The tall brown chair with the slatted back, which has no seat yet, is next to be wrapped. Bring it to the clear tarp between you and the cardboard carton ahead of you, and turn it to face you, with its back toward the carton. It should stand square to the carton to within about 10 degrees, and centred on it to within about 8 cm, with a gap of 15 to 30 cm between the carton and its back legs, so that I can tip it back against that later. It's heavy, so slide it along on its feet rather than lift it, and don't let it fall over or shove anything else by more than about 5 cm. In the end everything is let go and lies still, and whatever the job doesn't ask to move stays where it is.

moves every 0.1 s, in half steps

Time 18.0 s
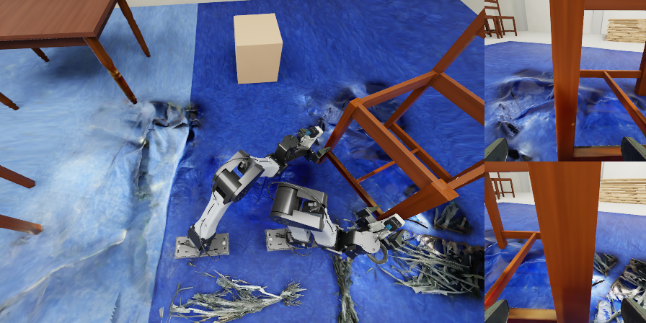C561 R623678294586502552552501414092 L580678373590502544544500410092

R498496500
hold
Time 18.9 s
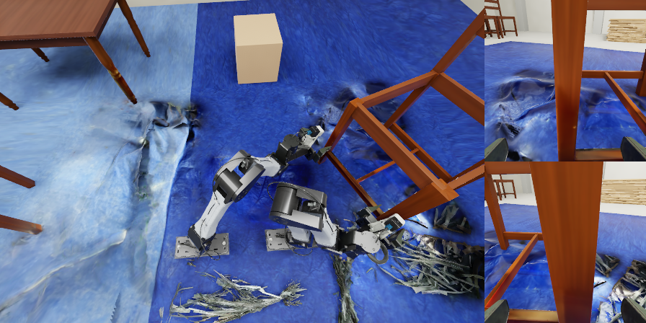C561 R623677295585501553553501415092 L582678375590502544544500410092

R554502521500514500500 L557510526
R564504521500518502500 L564512529
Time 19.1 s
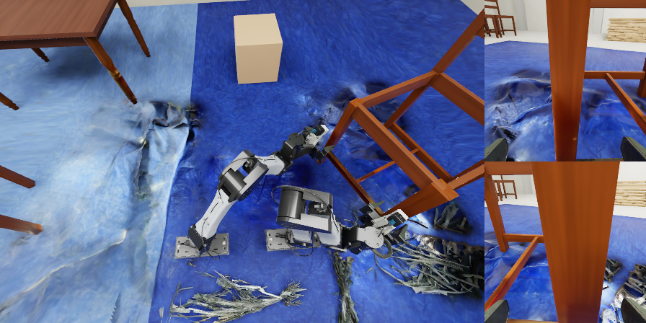C561 R627677298585501552552500415092 L587679377590503544544499410092

R558506512500522502500 L555508527
R552506505500520502500 L546504525
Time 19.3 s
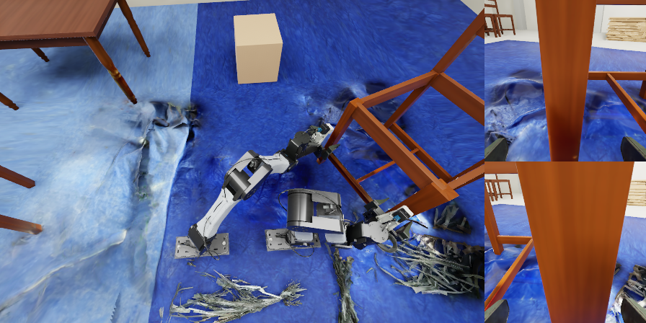C561 R631677300587501550550500413092 L592680379590503543543499410092

R546506504500516502500 L538500522
R540508506500512502500 L533498521
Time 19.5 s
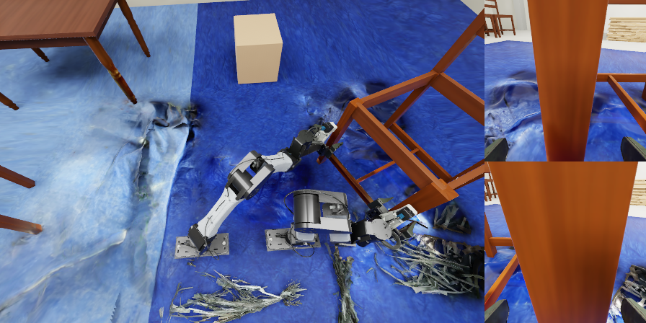C561 R635677300588502547547500412092 L596680381590503544544499410092

R530506506500508502500 L524500515
R524508505500506502500 L519502512
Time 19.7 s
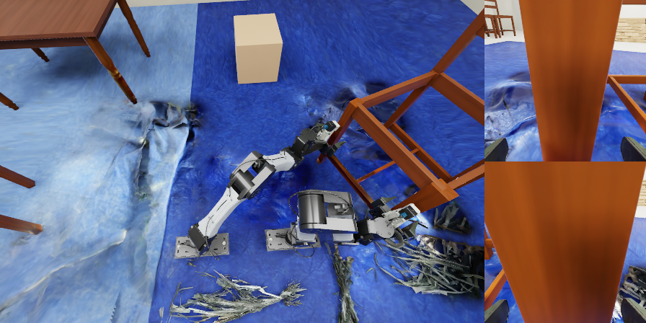C561 R637677301589502546546500411092 L598680382590502544544500410092

R520506506 L516504509
R518508508 L516504509
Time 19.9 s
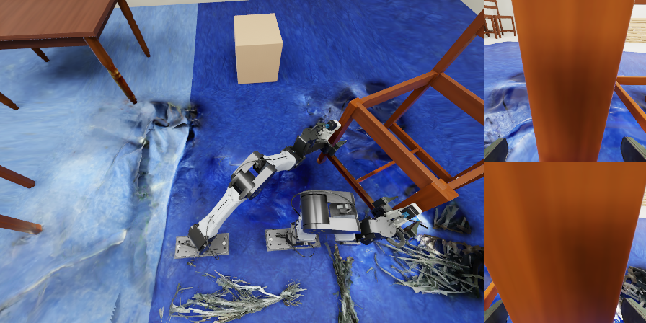C561 R638677301589502545545500411092 L599680383590502544544500410092

R516508509 L514504507
R510508506 L507496505
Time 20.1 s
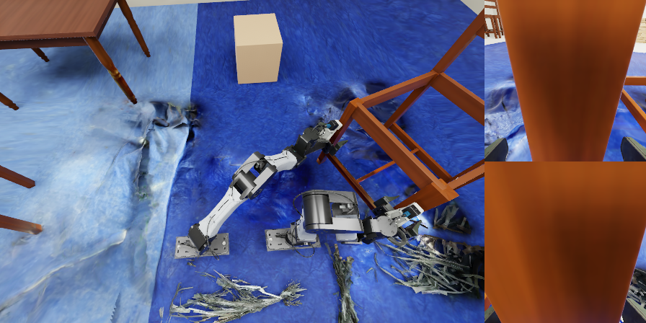C561 R639677301589502545545500411092 L601680383590503544544500410092

R505508505 L502490502
R503508505 L500484502
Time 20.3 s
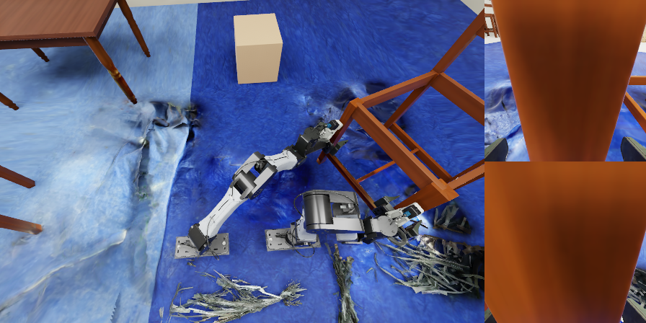C561 R639677301589502545545500411092 L601680383590503544544499410092

R503508505500502502460 L500484502500500498460
R503506505500502502460 L500482500502500498460
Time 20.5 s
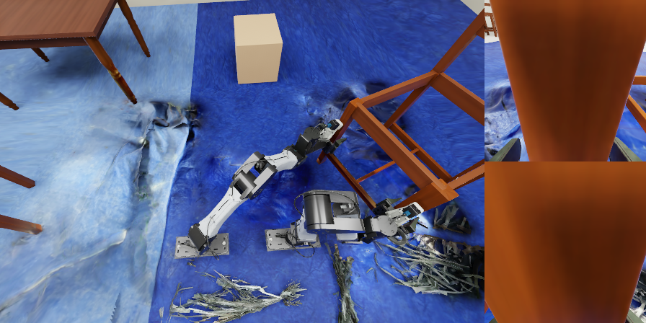C561 R639677302589502545545501411062 L601680383590503544544499410062

R502506502500502502460 L500484500502500498460
R502504500500502500460 L498486500502500498460
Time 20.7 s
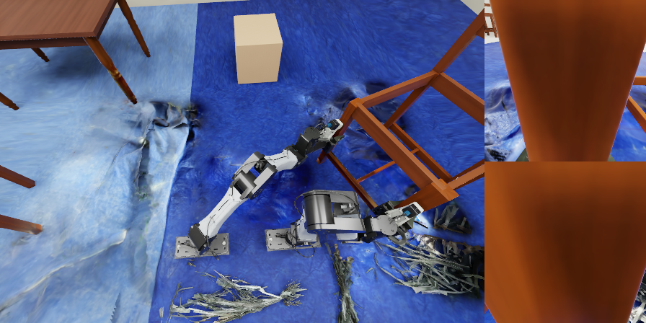C561 R640677302590502544544501410052 L601680384590503544544500410035

R502504500500500500460 L498488500502500498460
R502504500500500502460 L498488500500502498472
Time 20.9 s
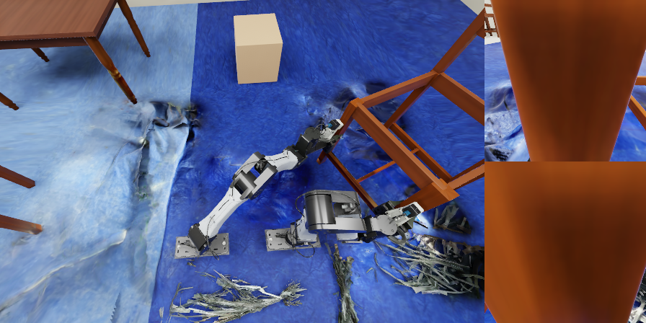C561 R640677302590501544544501410052 L601680384589503545545500411028

R500504500500500502460 L498488498500504498472
L498488498500504498472
L499488496
L501488496
L501488496
L501488496
L501488496
L501488496
L501488496
L503488495
L501488496
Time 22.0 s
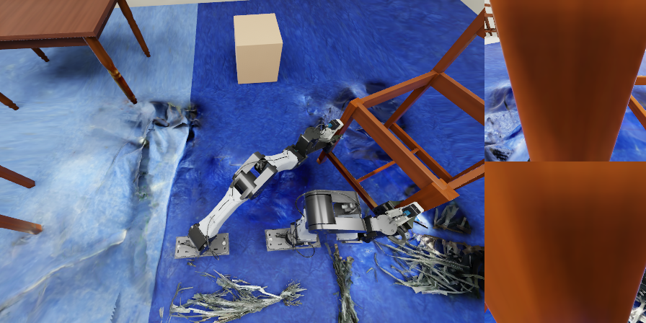C561 R640677302590501544544501410052 L601680384589504545545500411028

L501488496
L501490496
L501490496
L501490496
R485502524500486500490 L483490508500492498490
R470500548500474500490 L466490522500482498490
R457500565500464502490 L451488529500472498490
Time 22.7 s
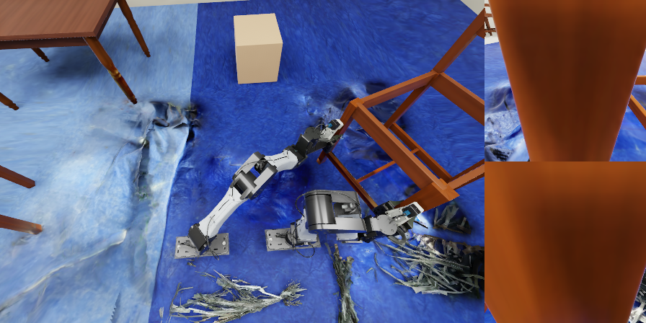C561 R640677302590502544544500410052 L601680384589504546546500411028

R444500582500454502490 L436484537500464498490
R441500587500452502490 L433482541500462498490
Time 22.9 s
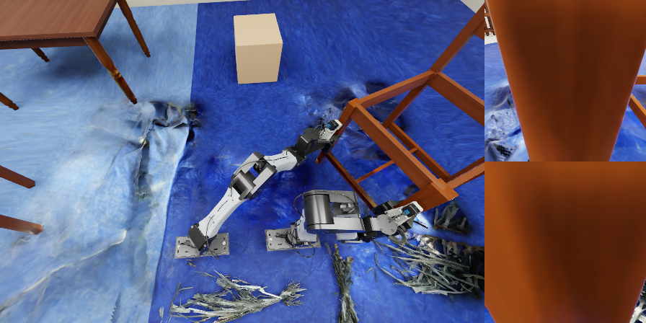C561 R639677302590502544544499410051 L599680383588504547547501412028

R438500589502450502490 L434482545499462496490
R438500589504450501490 L434482545499464496490
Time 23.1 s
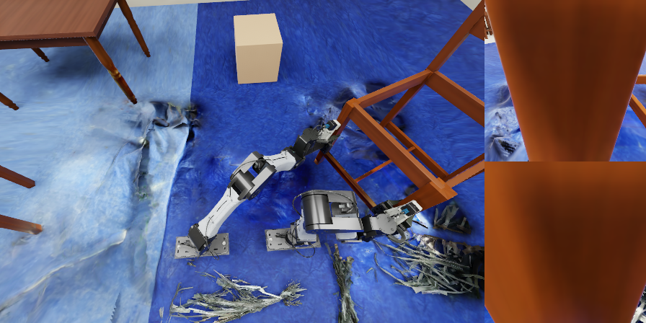C561 R639677303589503545545499411051 L598680383587505549549500413028

R436500592504448501490 L433482548501464496490
R434500592504448501490 L429482548501462496490
